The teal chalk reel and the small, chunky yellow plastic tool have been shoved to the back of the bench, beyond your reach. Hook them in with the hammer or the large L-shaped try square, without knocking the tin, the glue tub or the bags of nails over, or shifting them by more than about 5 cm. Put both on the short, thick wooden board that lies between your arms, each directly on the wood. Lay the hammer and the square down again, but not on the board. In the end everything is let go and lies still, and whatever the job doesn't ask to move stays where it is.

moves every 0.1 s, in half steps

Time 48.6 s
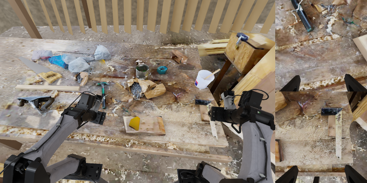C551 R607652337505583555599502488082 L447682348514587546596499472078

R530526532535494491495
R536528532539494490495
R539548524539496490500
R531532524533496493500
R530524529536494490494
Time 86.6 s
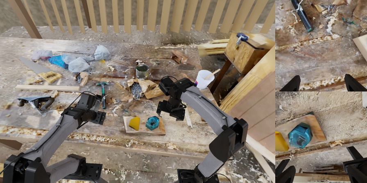C551 R547665340501600500595499468091 L447682348514588546596499472078

hold
hold
hold
hold
hold
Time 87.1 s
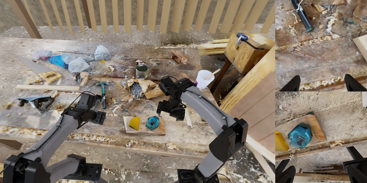C551 R547665340501600500595499468091 L447682348514588546596499472078

hold
hold
hold
hold
hold
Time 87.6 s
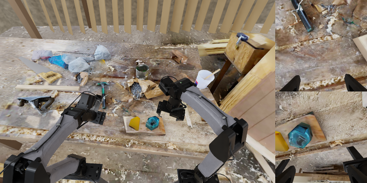C551 R547665340501600500595499468091 L447682348514588546596499472078

done
